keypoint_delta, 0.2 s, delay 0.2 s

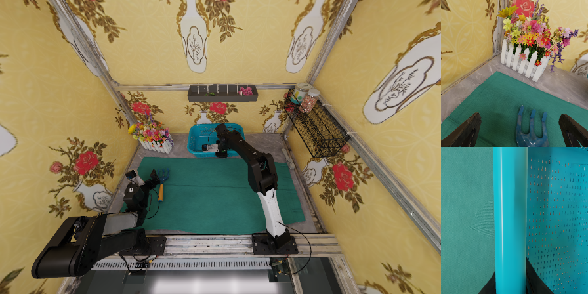R -27 703 531, -34 91 24, -4 -28 96, 14. L -417 677 370, -28 19 94, 93 -20 31, 92. Camera 805, -1 77 64, 100 1 0

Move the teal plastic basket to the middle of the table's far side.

R493539506505498509507507482 L500500500
